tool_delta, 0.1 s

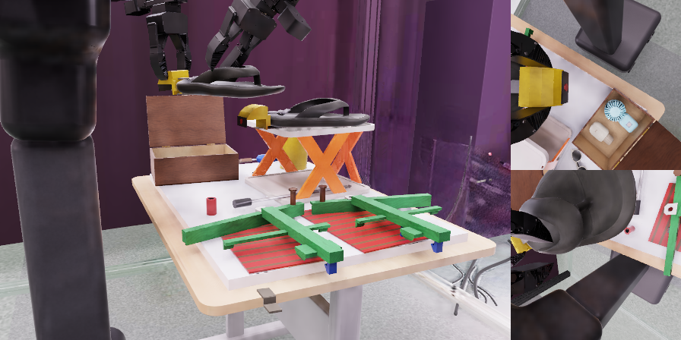R -76 18 950, -59 77 22, -67 -32 -67, 29. L -195 46 1094, 7 100 -2, 60 -2 80, 54. Camera 336, 0 24 97, 100 0 0

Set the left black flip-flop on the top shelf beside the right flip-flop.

R500501489500500500501 L500500500500500500459
